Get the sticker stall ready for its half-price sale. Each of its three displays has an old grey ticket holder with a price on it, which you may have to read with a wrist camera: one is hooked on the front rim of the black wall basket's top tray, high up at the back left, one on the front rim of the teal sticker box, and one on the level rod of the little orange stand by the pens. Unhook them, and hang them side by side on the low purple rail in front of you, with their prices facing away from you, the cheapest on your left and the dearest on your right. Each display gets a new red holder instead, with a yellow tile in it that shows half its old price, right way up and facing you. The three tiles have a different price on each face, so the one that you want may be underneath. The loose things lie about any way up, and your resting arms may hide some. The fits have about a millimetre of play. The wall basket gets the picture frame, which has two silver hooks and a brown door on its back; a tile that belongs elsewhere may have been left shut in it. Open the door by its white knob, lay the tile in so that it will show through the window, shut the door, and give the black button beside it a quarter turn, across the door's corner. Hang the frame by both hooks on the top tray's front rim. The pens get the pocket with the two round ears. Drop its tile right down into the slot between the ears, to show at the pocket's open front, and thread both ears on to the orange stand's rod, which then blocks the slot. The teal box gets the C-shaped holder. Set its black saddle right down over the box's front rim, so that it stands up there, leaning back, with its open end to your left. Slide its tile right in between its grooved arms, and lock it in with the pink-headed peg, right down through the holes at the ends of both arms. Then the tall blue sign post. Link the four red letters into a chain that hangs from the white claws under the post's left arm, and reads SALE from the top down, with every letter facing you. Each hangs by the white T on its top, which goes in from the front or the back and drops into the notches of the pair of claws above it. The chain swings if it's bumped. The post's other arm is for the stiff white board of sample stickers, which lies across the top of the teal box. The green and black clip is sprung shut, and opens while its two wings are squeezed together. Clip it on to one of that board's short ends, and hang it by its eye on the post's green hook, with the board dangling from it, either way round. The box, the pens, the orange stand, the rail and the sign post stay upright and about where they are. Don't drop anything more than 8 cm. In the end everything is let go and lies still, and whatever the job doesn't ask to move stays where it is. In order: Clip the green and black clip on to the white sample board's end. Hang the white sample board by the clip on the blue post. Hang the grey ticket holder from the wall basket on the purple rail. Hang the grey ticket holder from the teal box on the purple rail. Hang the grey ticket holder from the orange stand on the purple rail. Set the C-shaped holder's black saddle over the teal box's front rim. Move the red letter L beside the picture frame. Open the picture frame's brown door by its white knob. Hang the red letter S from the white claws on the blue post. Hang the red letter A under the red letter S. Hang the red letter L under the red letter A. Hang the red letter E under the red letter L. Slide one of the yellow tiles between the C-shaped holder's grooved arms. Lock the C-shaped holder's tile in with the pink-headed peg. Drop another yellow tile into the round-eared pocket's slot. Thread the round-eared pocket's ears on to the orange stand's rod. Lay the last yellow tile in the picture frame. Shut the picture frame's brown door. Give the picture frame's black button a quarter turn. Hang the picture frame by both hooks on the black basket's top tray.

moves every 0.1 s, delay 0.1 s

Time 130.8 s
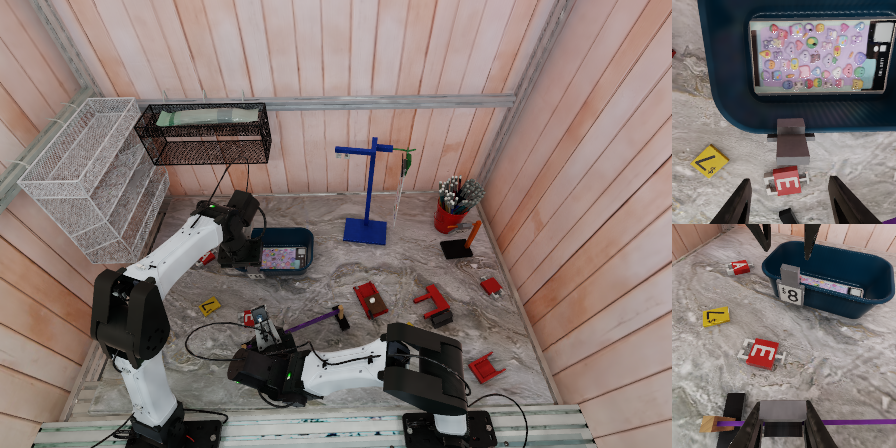C551 R460699328467550580593501538027 L443695373499598519600500503054

R500510498
R500510499
R499509499
R499509499
R499506499
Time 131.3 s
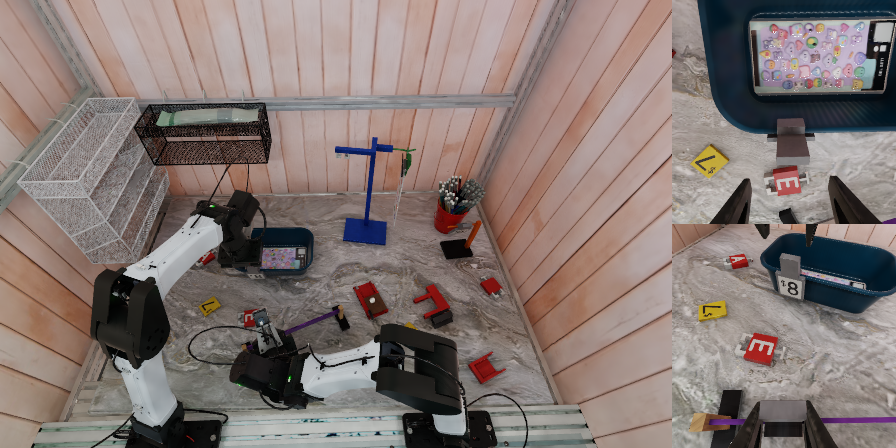C551 R461703328467550580593501538027 L443695373499598519600500503054

R499503499
hold
hold
hold
hold
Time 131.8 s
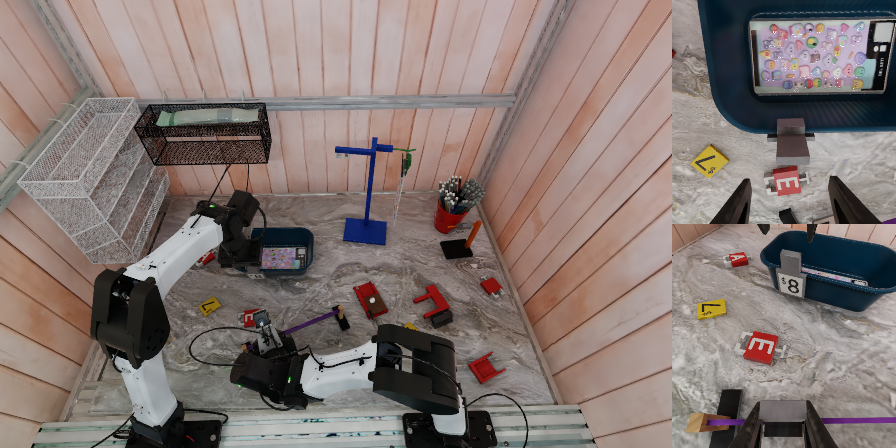C551 R460704328467550580593501538028 L443695373499598519600500503054

hold
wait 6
R500500500500499500514
R500500500500499500511
R500500500500499500506
hold
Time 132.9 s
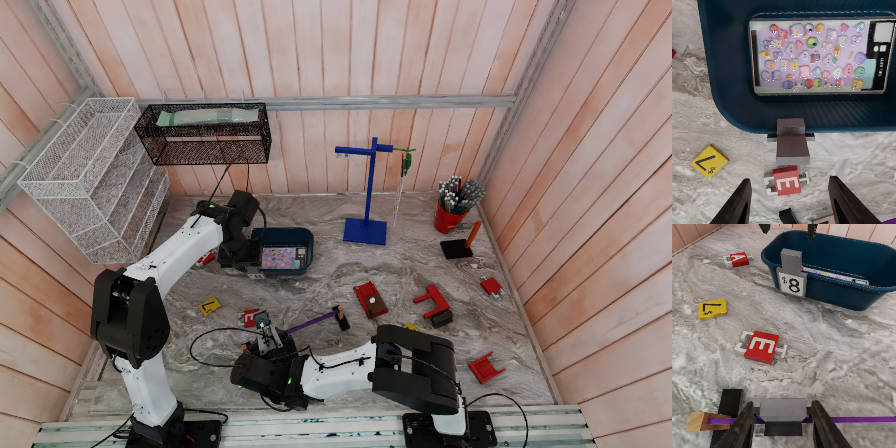C551 R460704327466550580592502538039 L443695373499598519600500503054

hold
hold
hold
R501498497
R502496494
R505491487
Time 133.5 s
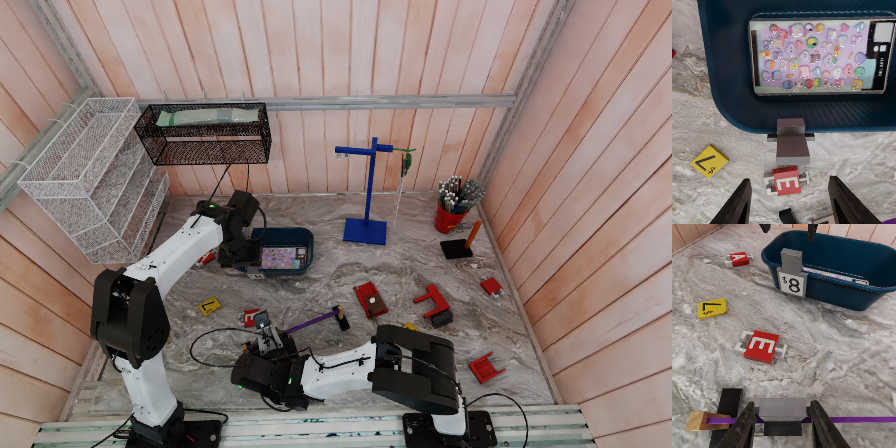C551 R460704327466550580592501538038 L443695373499598519600500503054

R509486480
R512480477
R514475478
R512480487501503501500
R511488495501504500500
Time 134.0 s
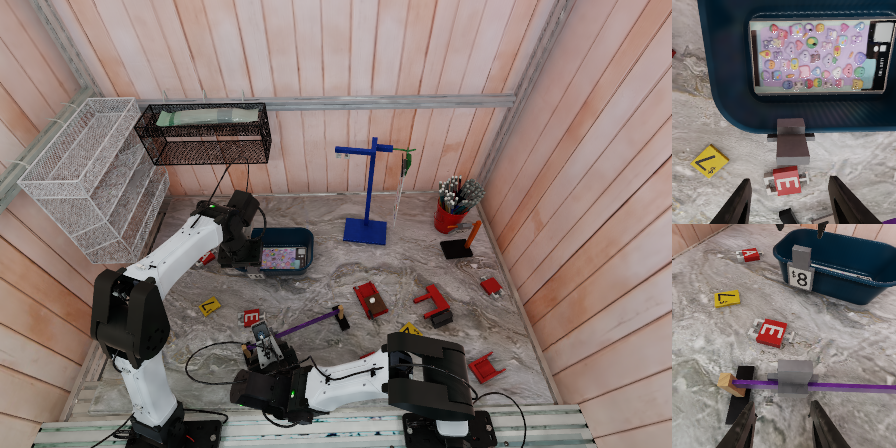C551 R462701319463551578591501542038 L443695373499598519600500503054

R509493501501504500500
R507493503501504500500
R505492502501503501500
R505492502
R503491502
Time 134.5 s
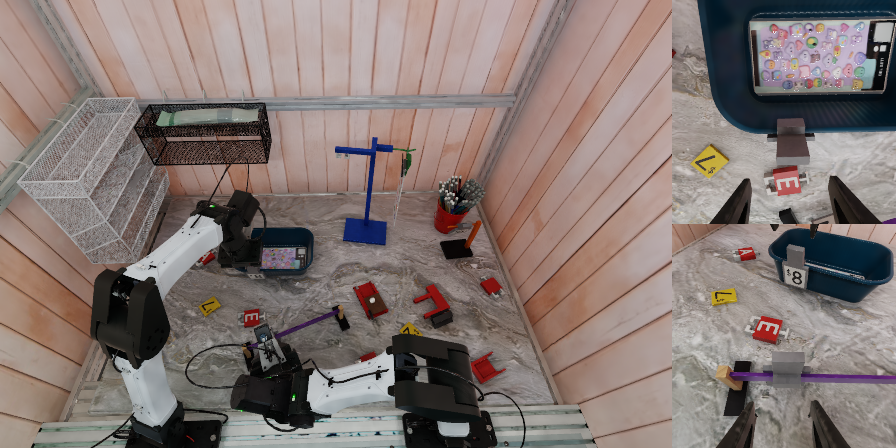C551 R464700318466551579592500540038 L443694373499598519600500503054

R501492501
R500495501
R499498500
R499499500
hold
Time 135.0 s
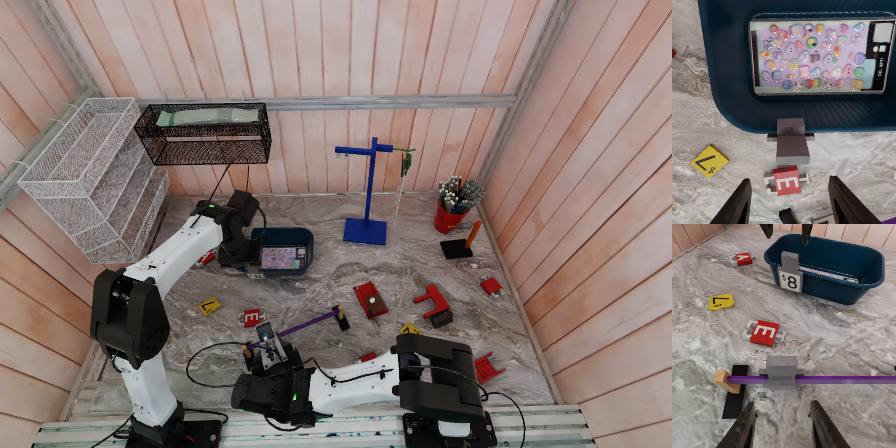C551 R465699318466550580592501538038 L443694373499598519600500503054

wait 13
L501504502502500501500
L503509504503500501500
L503514504504500501500
L505516506505500501500
L504514507505500501500
L503510509506499500500
